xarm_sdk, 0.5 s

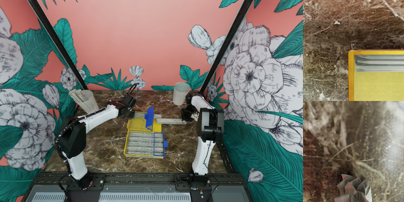R 376 -309 36, -12 16 -98, -99 3 13, 8. L 396 95 83, 40 -4 -92, -9 -100 0, 4. Camera -52 -61 799, 64 -1 -77, 0 -100 1
right.set_servo_cartesian([375.9, -309.3, 36.2, 172.7, 8.8, -92.8])
right.set_gripper_position(68)
left.set_servo_cartesian([396.0, 94.5, 82.7, 179.8, -23.5, -4.9])
left.set_gripper_position(39)

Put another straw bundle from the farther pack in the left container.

right.set_servo_cartesian([392.4, -321.1, 67.3, 179.9, 9.2, -90.9])
right.set_gripper_position(37)
left.set_servo_cartesian([405.3, 102.1, 83.9, 180.1, -23.8, -2.9])
left.set_gripper_position(393)
